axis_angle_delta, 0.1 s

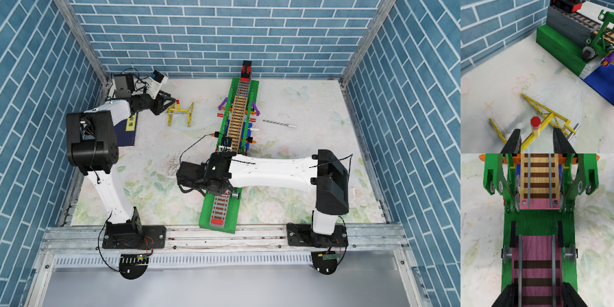R 173 10 156, 56 -10 -83, -18 -98 -1, 43. L 501 221 140, 56 -69 -45, -76 -65 6, 30. Camera -171 13 890, 49 -3 -87, -1 -100 2

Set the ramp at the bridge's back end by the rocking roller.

right position: 1.5 -0.4 -0.6; rotation: 0.05 -0.99 -0.13 3.6; gripper: 0.0
left position: 0.0 0.0 0.0; gripper: 3.1
